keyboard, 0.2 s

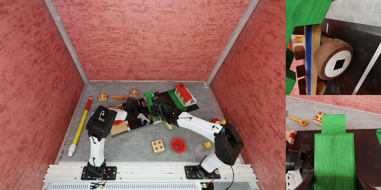R 91 727 489, -26 63 73, 94 0 33, 56. L 42 852 510, 80 53 27, -43 83 -36, 0. Camera 886, 1 78 63, 100 -1 0

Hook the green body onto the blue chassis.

R> d1 f1 w1 x41
